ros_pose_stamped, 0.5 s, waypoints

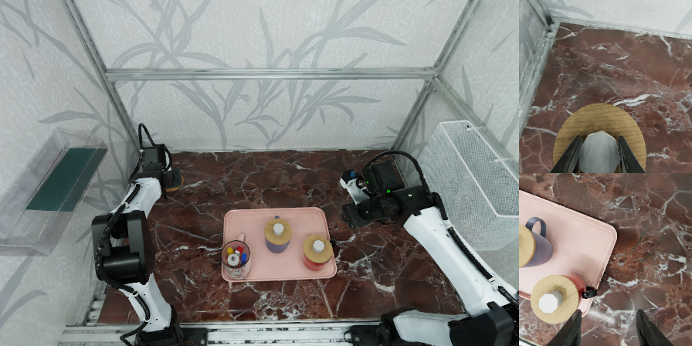R 290 -216 209, 42 16 -89, 38 -92 1, 47. L 493 378 136, 65 13 -75, 18 -98 -1, 34. Camera -116 57 889, 64 -1 -77, -1 -100 0
right_pose: {position: {x: 0.2898, y: -0.2164, z: 0.2092}, orientation: {x: -0.955, y: -0.190, z: -0.226, w: 0.041}}
right_gripper: {position: 0.0475}
left_pose: {position: {x: 0.4931, y: 0.3779, z: 0.1359}, orientation: {x: -0.930, y: -0.083, z: -0.355, w: 0.038}}
left_gripper: {position: 0.0335}

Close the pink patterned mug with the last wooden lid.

right_pose: {position: {x: 0.2899, y: -0.2164, z: 0.2091}, orientation: {x: -0.955, y: -0.190, z: -0.226, w: 0.041}}
right_gripper: {position: 0.0482}
left_pose: {position: {x: 0.3192, y: 0.2276, z: 0.1794}, orientation: {x: -0.924, y: 0.195, z: -0.323, w: -0.063}}
left_gripper: {position: 0.0000}
